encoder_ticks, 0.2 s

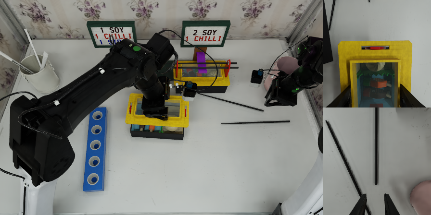R joints -16 120 97 -67 -14 -87, 398 -369 72, 8 25 -97, 95 -31 0, 24. L joints -37 125 114 -69 18 55, 342 -18 124, -4 -35 -93, -100 8 1, 65. Camera 8 -9 717, 49 0 -87, 0 -100 0
1866,3411,3149,1289,1886,1057,24,1626,3466,3350,1268,2253,2679,65

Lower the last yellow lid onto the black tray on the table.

1866,3411,3149,1289,1886,1057,24,1626,3458,3334,1281,2250,2679,59
